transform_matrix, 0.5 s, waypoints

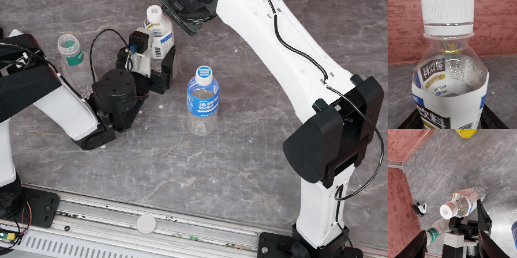R 340 27 274, 45 37 -81, -29 -80 -53, 59. L 355 67 124, 98 -18 -5, -18 -98 0, 62. Camera -171 -105 847, 44 8 -90, 18 -98 1
right matrix: 0.844 -0.288 0.453 0.340 -0.473 -0.797 0.374 0.027 0.253 -0.530 -0.809 0.274; gripper: 0.059
left matrix: 0.047 -0.176 0.983 0.355 -0.011 -0.984 -0.175 0.067 0.999 -0.003 -0.048 0.124; gripper: 0.062

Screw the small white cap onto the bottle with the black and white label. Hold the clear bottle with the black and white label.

right matrix: 0.844 -0.274 0.460 0.341 -0.470 -0.791 0.391 0.030 0.257 -0.547 -0.797 0.280
left matrix: 0.067 -0.174 0.982 0.355 -0.031 -0.985 -0.172 0.068 0.997 -0.019 -0.071 0.115; gripper: 0.044
